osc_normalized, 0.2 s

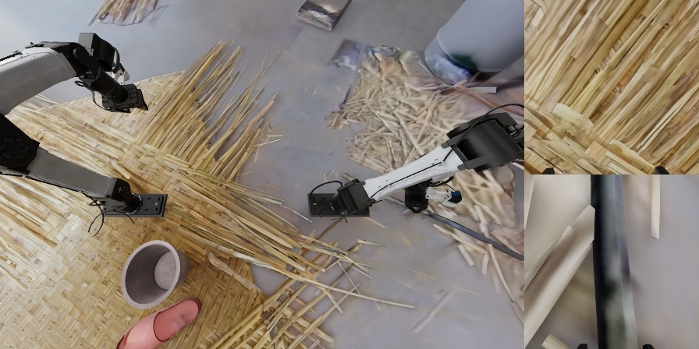R 4 -711 23, -46 -47 -75, -85 46 23, 32. L 328 363 222, 24 6 -97, 20 -98 -1, 59. Camera -128 -91 746, 36 0 -93, 0 -100 0

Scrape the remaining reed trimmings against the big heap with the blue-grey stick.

[0.000, -0.002, 0.000, 0.001, -0.010, 0.002, -0.06, 0.000, 0.000, 0.000, 0.000, 0.000, 0.000, -0.26]
